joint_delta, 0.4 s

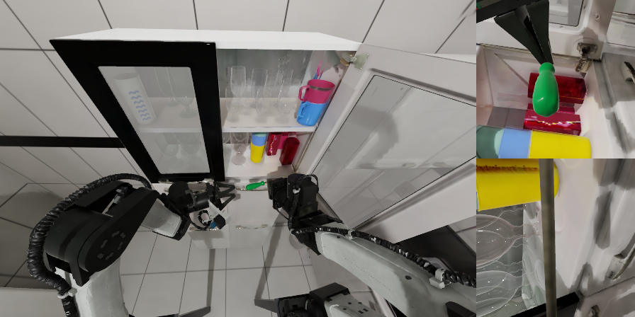R joints 8 72 24 21 -2 87, 358 -185 121, 87 15 -46, -45 -11 -89, 5. L joints -21 120 38 79 54 83, 339 -38 108, 25 -97 -4, -16 -1 -99, 43. Camera 54 -21 582, 69 -9 -72, -11 -99 2

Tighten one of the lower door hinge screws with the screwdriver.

R496504483507492511495 L496506495520516508499
